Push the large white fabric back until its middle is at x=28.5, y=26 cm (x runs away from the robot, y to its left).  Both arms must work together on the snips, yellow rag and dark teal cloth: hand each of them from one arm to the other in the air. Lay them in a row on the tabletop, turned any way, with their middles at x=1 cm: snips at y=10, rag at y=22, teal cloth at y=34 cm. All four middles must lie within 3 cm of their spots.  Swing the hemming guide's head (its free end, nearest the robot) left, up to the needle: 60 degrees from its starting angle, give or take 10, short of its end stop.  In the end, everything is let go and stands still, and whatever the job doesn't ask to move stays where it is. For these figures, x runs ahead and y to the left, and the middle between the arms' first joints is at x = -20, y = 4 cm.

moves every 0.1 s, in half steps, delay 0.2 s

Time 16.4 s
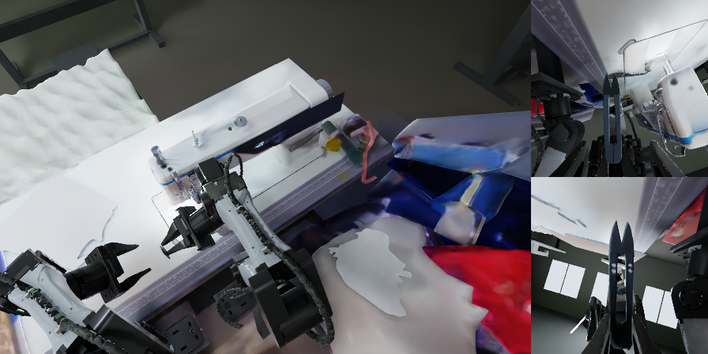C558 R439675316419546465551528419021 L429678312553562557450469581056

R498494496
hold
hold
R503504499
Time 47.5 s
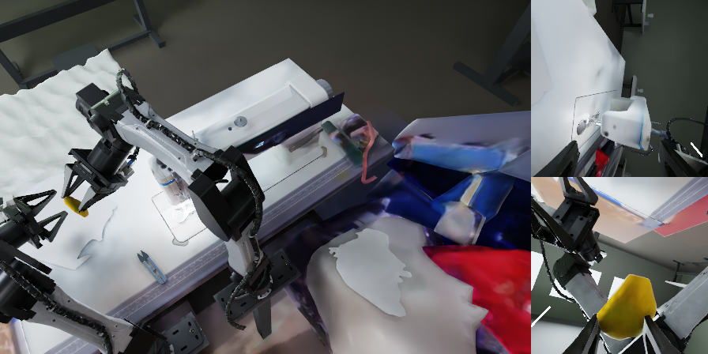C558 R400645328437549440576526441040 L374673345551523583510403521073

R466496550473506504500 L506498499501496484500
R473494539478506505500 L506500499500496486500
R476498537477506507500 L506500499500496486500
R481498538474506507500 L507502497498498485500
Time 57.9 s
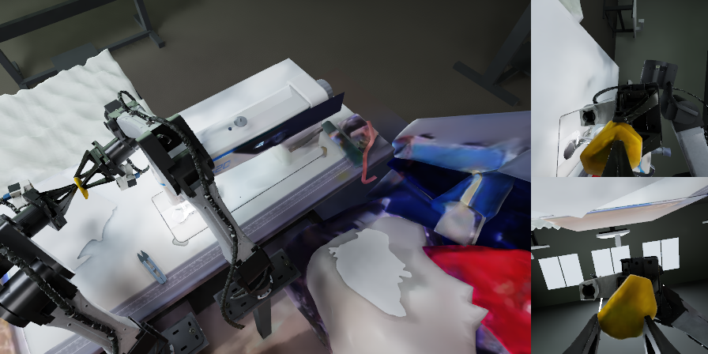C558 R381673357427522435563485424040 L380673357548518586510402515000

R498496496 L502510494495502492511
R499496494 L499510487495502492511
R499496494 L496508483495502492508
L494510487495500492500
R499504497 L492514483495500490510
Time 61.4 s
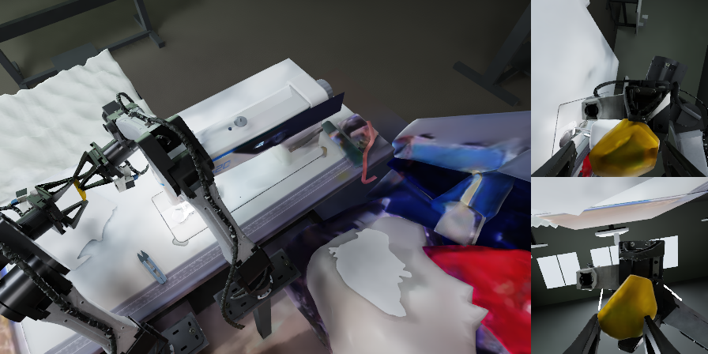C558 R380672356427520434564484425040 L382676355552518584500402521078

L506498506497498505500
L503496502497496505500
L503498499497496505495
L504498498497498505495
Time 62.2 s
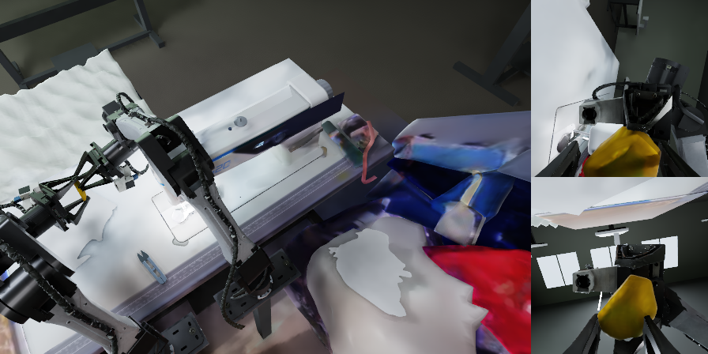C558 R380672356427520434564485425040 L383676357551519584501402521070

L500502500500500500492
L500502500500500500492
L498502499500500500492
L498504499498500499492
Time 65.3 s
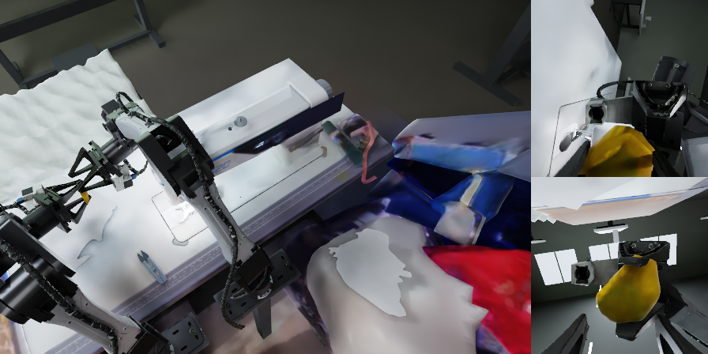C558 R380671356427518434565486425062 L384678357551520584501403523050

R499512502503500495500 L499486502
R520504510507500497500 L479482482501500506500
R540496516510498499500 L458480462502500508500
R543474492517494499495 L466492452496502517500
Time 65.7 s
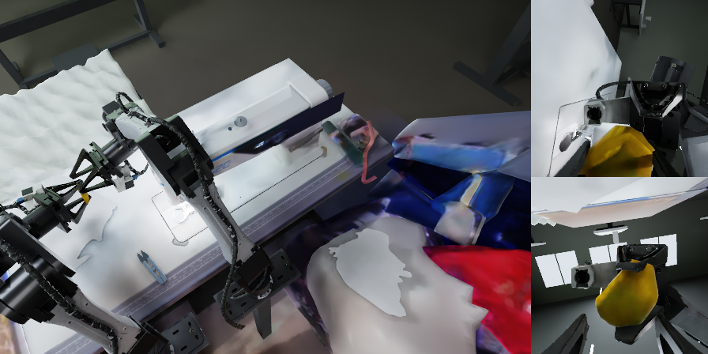C558 R380672356428519433565485425062 L384677357551520584501403523050

R540458464522490500495 L489518446488504519500
R530442434526486500492 L523538446479508518500
R522436436524486503494 L525532461481508514500
R523426430527486506492 L522528462483508520500
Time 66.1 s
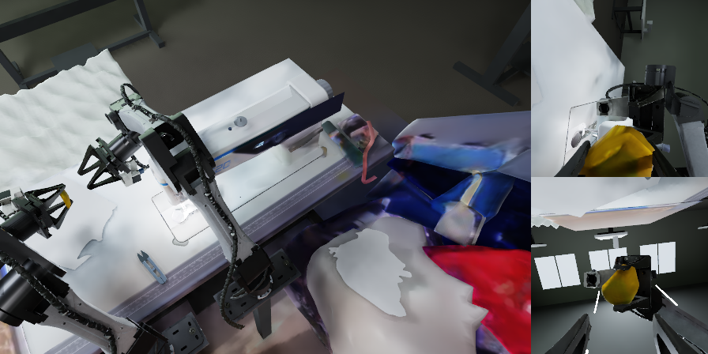C558 R385671357429524434566489425057 L377674351547525584511403523050

R528432430527488506492 L521526459482508524500
R531436425528488504492 L523526453479506529500
R525446438524490503495 L517516461482504524500
R530446438527490506492 L516518460484504525500
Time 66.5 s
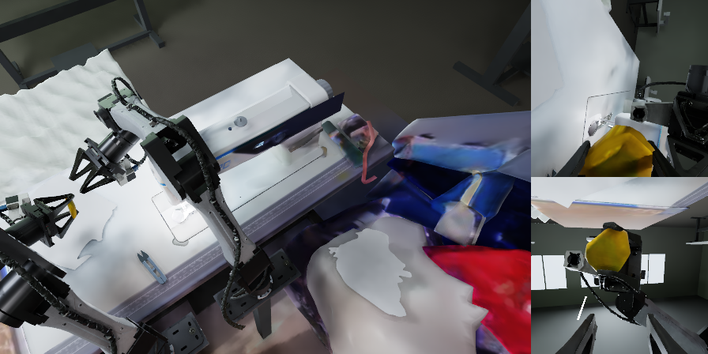C558 R388661347433532433571501430044 L381679346548538579521408532050

R535450437527490506492 L514522459483504527500
R542448427530488505493 L516530453480504528500
R533452440526490507500 L509522463484504525500
R539454439528490508492 L508520465485506528500
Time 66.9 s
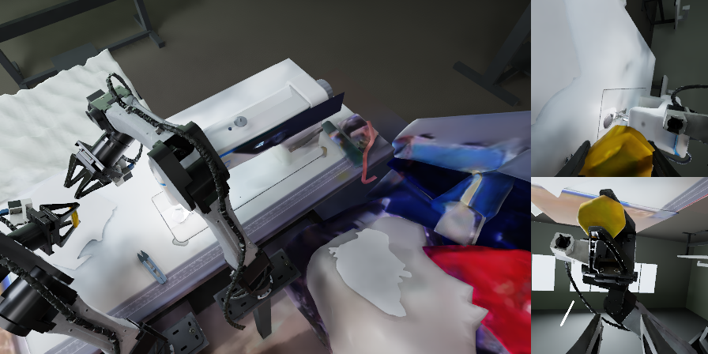C558 R391654339436538434574510434035 L383681341545548576530412537050

R544462438529490507492 L509524460483506530500
R552460429532490506494 L513528454480506532500
R541462443526492507500 L508520462486504526500
R551466450530494509492 L506522461483504530500
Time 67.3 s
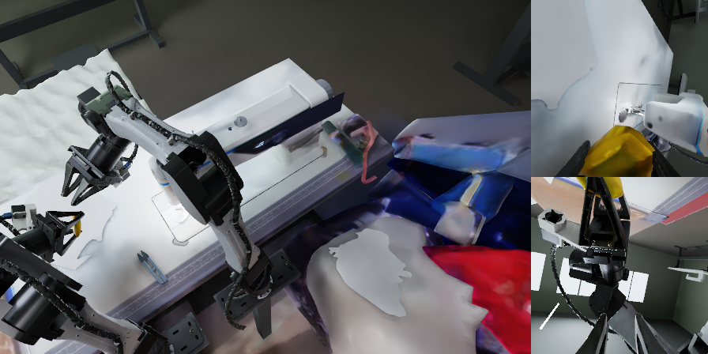C558 R397647329438545436578522441026 L385684336539560570543421544050

R559476452533494511495 L505528458482504531500
R564482451534494510493 L508530453480506532500
R574476455542494515492 L509532449476506537500
R580478463547496516492 L509534444473508542500
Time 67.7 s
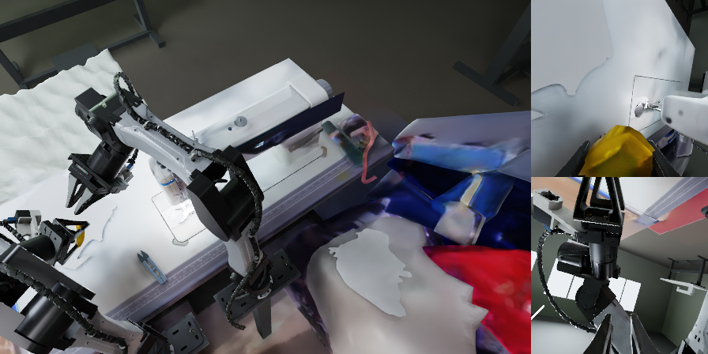C558 R404643322438550439578530446018 L387686331533568565551429548050

R564490477539498510494 L507530452477506535500
R566498497541502510495 L504530448475506539500
R570506513546506510495 L506536447473508542500
R576516537548512509500 L513542439471508546500
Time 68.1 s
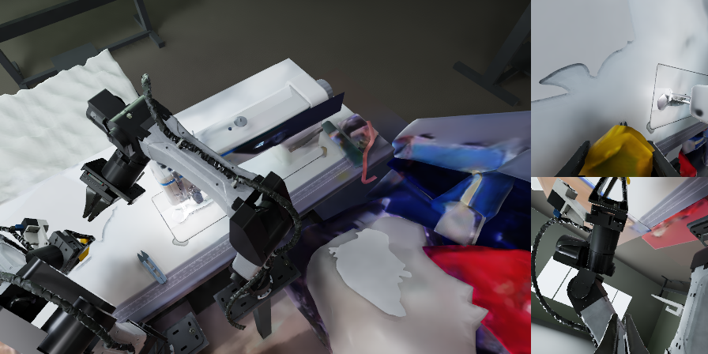C558 R415638316436557449576546455006 L389690323523579556562444554050

R578514552552514512500 L508538439470508547500
R556514545542510508500 L500530452475506539500
R548522552537510505500 L495526456476506537500
R545526559536510504500 L495528456477506535500
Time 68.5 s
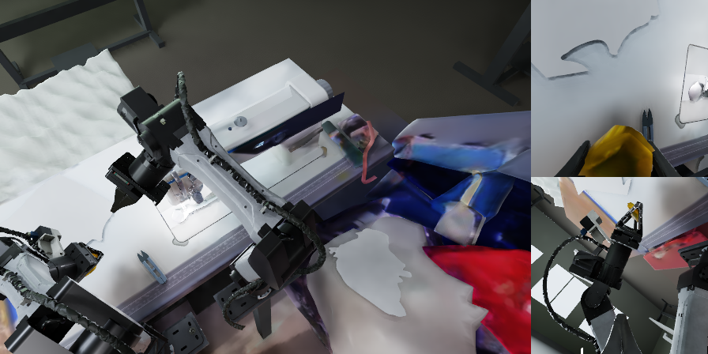C558 R426639322430563466571558459000 L393694315509589546573463558050

R549526569537514505500 L498530454477506535500
R555526563539514501500 L498534454477506535500
R559526556540512500500 L496540457479504534500
R563526557542512498500 L495544459479504534500
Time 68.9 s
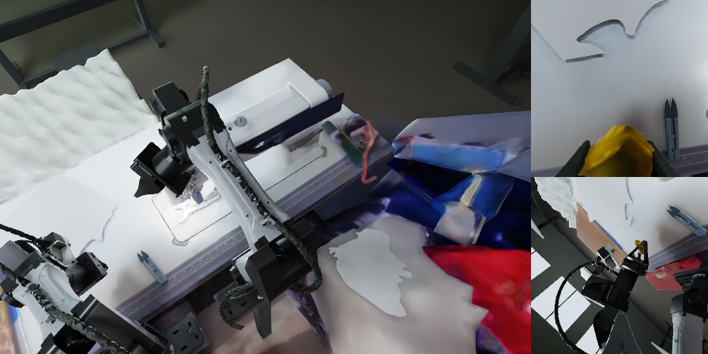C558 R434643332427566482567563461000 L395698309496593537579480558050

R545518538532506499500 L489532472483502527500
R548520533529506495500 L484530485490502520500
R555522533531508492500 L480532494495500516500
R573528542534514491500 L483542496496500510500
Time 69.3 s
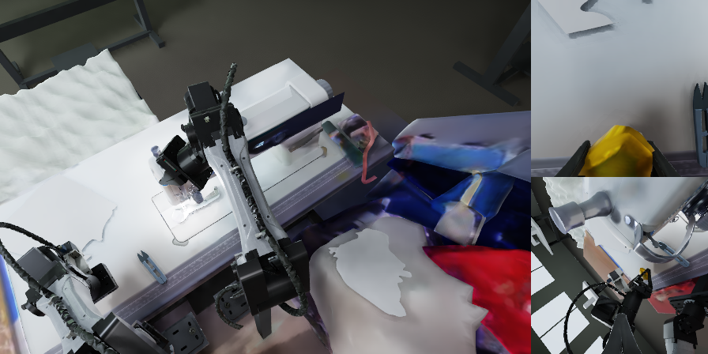C558 R443646341427568498564568464000 L397704304486595529582494558050

R580530534536512485500 L488542497496500507500
R583534527535510482500 L487534501497500508500
R581534518535508479500 L487528501499500509500
R582536517533508478500 L487518501499500509500
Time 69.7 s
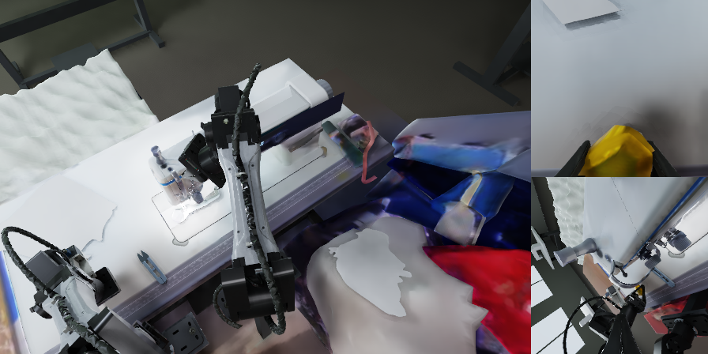C558 R455651348432571516564569466000 L396710303485595527581497558050

R581534518532504475500 L488512500498500506500
R583536519532504473500 L490506501498500506500
R556528512526498478500 L492506497
R556526517527496477500 L493506496497500505525
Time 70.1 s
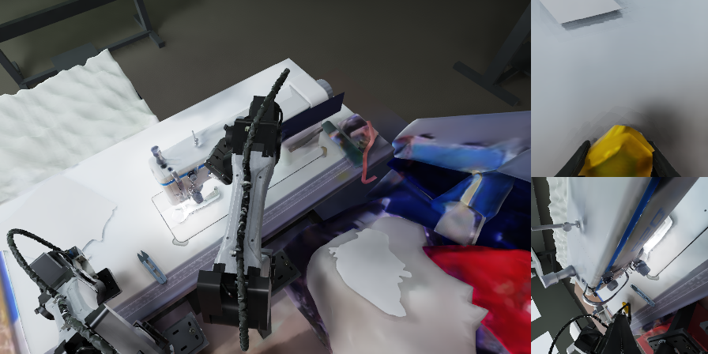C558 R467655352440574529567567468000 L396711303483595528582498558050

R560526524528494475500 L495508497498500503525
R577530535532498473500 L496508495498500503516
R559524530527496477500 L498506496
R558524535528494475500
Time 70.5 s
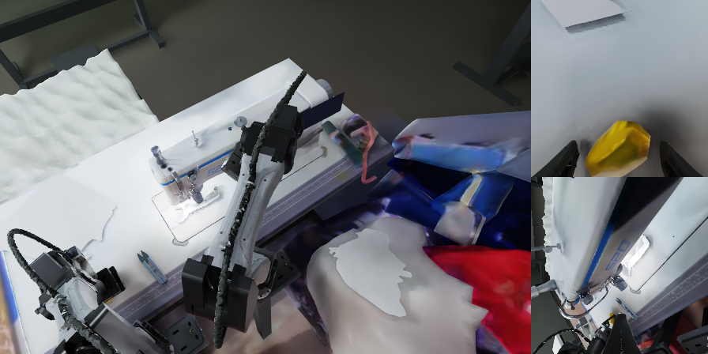C558 R477660354448577537572563472000 L395712303482594528581499558074

R561524541530492472500
R576530548532494468500
R558522539526494474500
R562520537525490471500 L503488499
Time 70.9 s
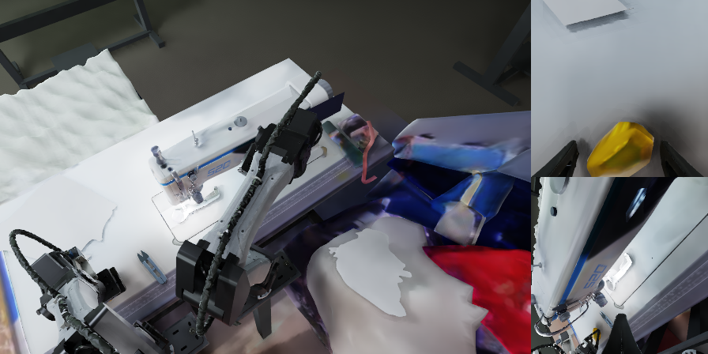C558 R487664359455577544578558477000 L395712303481594527582500558075

R570520535525490468500 L503474499
R588526537523490465500 L503460499
R567522529519490470500 L499460502
R568518531519486470500 L495454504
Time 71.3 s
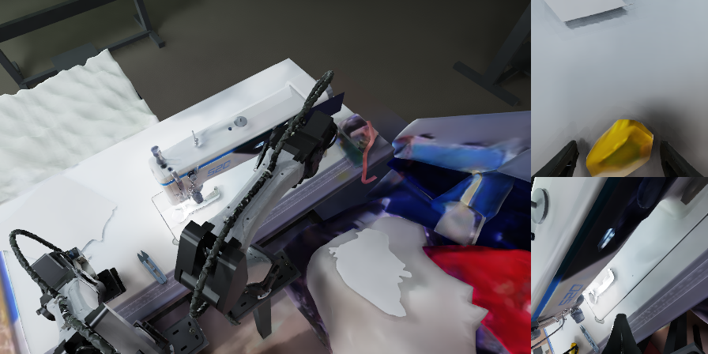C558 R496667363462578550584551484000 L395712303482595526582500558075

R572514536519484470500 L496454502498502499500
R586516543520482468500 L496446502
R570506540518484471500 L496452502
R571494545522482469500 L486466503496508500500
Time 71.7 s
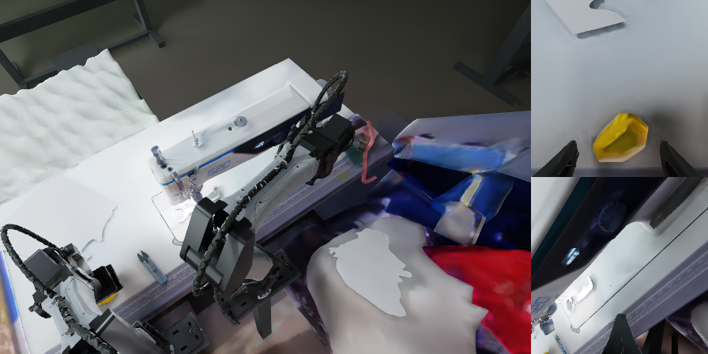C558 R508673368468579552590543491000 L394705303481595527582500557075

R572490551522480469500 L476478504490514496500
R587492557519478470500 L461478509488520497500
R568494546516482475500 L467480507491516499500
R565494546516480475500 L463484510491520499495
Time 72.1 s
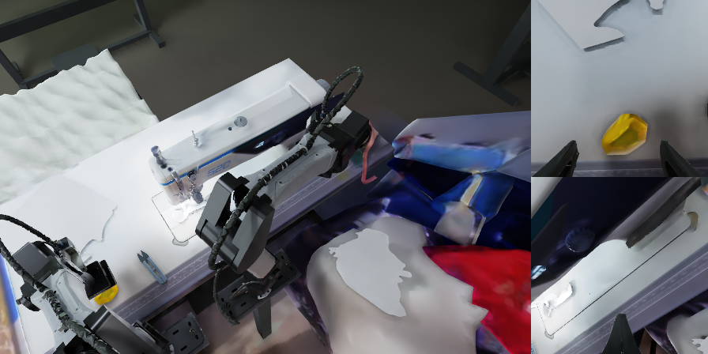C558 R517674373471579553594535499000 L392703304483595525584501554075

R565494546515478476500 L458490511487524499495
R579498558515474476500 L444494514483528496495
R562500544513480480500 L456492510487522499500
R557508541512478481500 L457490508488522500495
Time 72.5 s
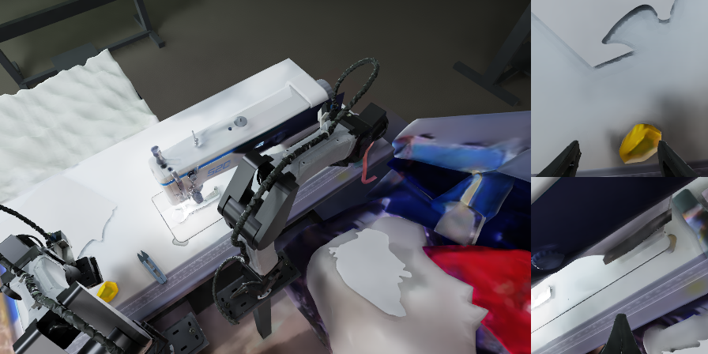C558 R527675380472579554596527510000 L385702306487597520589503545070

R558510539512478481500 L455492507487524499500
R573516549513476480500 L444494510483528496500
R556516535510480485500 L458494506488522497500
R551522532511480486500 L462494504486524496500
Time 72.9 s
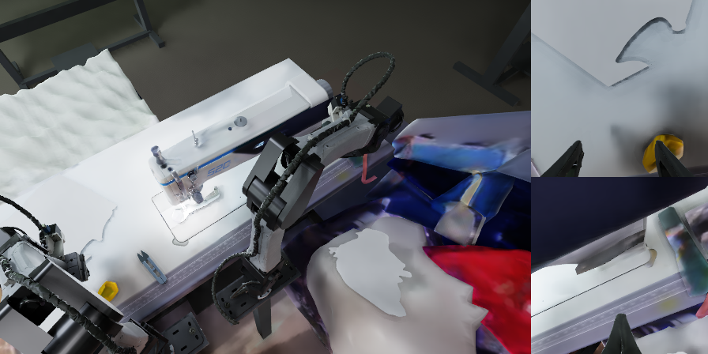C558 R537678387472580553596520521000 L377702309490598515594505534066

R554524534512478484500 L459494505484524495500
R567532540512476484500 L447494509483528494500
R553526532510482488500 L460496503486522496500
R548530528512480489500 L465496499484522495495
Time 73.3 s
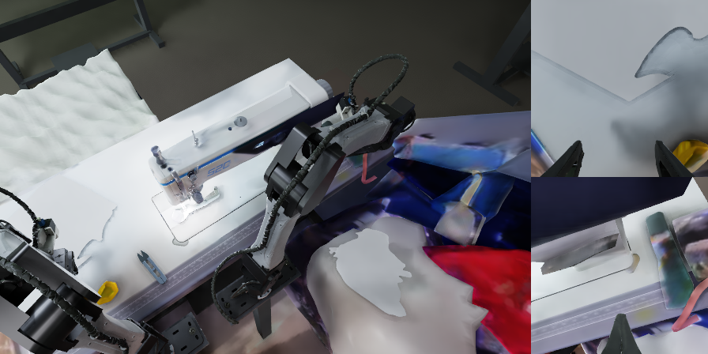C558 R547685393471580552594514532000 L367703312492599509598506520066

R547532527513480487500 L465496499481524493495
R558542532514476485500 L452498505481526493494
R543536525511482490500 L464498501484520492500
R536540530510484492500 L461500499479526492494
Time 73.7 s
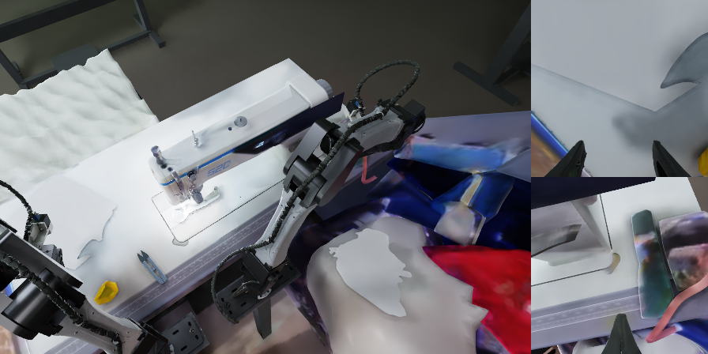C558 R554691396470581551591509540000 L361703314493600504599507509061

R529540537512484493500 L450498501476532489500
R523528534512488493500 L454498502479528492500
R512530536509492496500 L451502502478530490500
R502524537508496498500 L454500497473532487500
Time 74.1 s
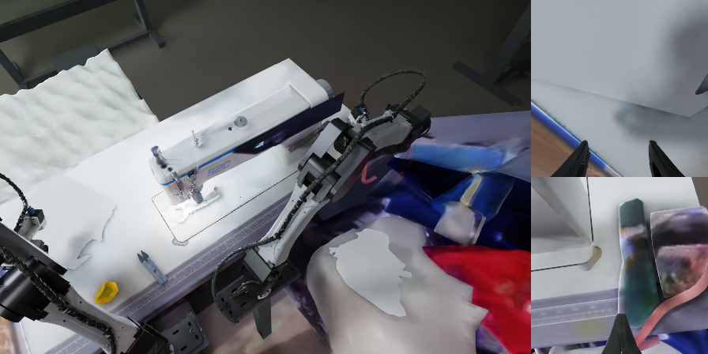C558 R562701401469581550588504548000 L349704318492600497600507493055

R500514538509496496500 L459498498477528488500
R497506531508496498500 L471516493479524489495
R495498523507498500500 L491526485480520487495
R498494518507500500500 L491528487484516488500
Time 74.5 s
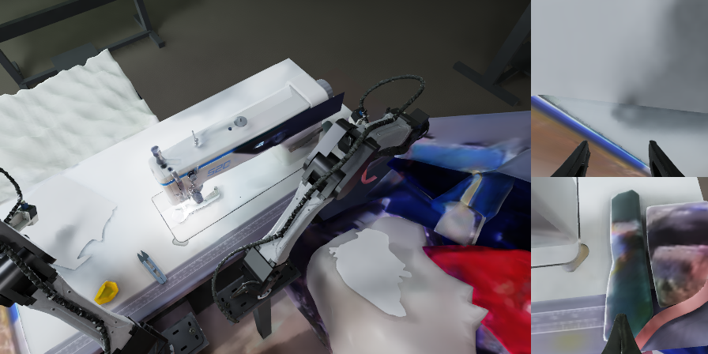C558 R562704403469581550587503549000 L340705320492599490598506481054

R498494515506500502500 L498530489488510490500
R498494515 L505526489491506492500
R496494514 L508524491494502494500
R495494511 L508524491497500493500
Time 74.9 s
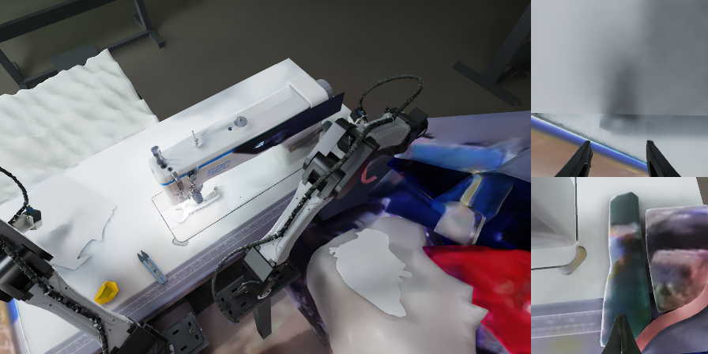C558 R562705404469581551587501550000 L338709320494599484596502473050

R495498508 L510524492497500493500
R497498505 L510526492495500492500
L510528492495498492500
L511532490495498492500
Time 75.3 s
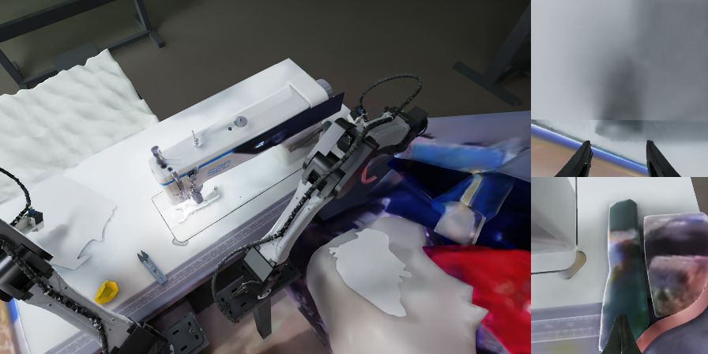C558 R562704406469579552587501550000 L337711320493598484596502472050

L513530491495498492500
L513524491497498493500
L510518492497498493500
L512518493497498493500
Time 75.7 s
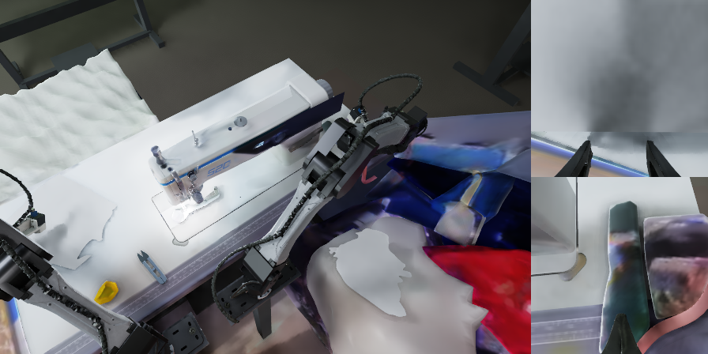C558 R562704406468579553587501550000 L337713319494598483596501472050

L513518491497498493500
L513518491497498493500
L513518491497498493500
L513518491495498492500
L513518491495498492500
L513518491497498493500
L510518492497498493500
L510518492497498493500
L510518492497498493500
L510518492497498493500
R502516504 L507510497497498493500
R505532508500502500500 L503502499497498493500
R503546507 L509502508497498493500
R501552506 L515502517497498493500
R497554501 L516502524
R496554500 L515502529499500494500
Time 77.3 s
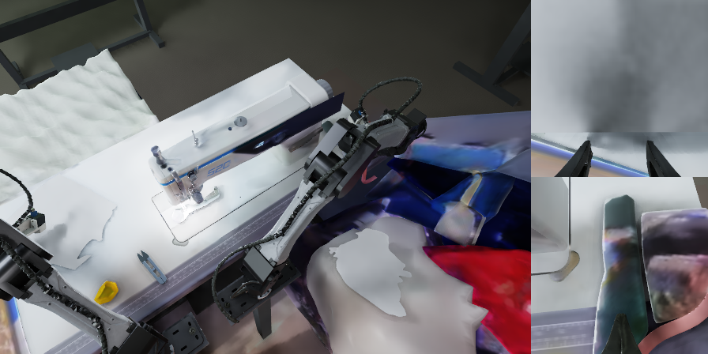C558 R563708407469579553587501549000 L337713319494598483596500472050

R496540500 L514502535
R497530498 L512502536
R487530480496510500500 L511502538502500497500
R479530463493520500500 L510502540
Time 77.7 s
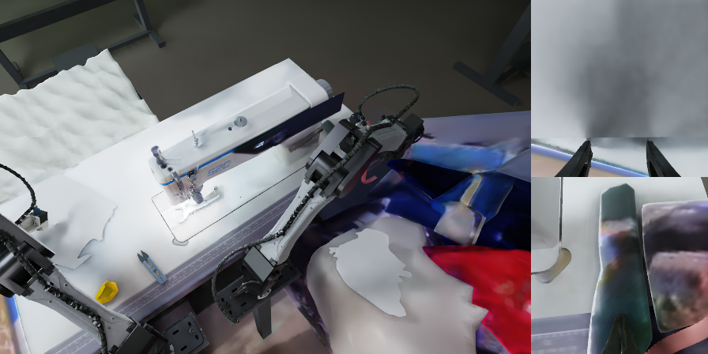C558 R563711407469578555587500549000 L338713322494598481596500470050

R468530439491532499500 L510502533
R461528420487542501500 L510502525503498495500
R459528412486552503500 L507482512504496493500
R465524416487556501500 L505464503504496493500
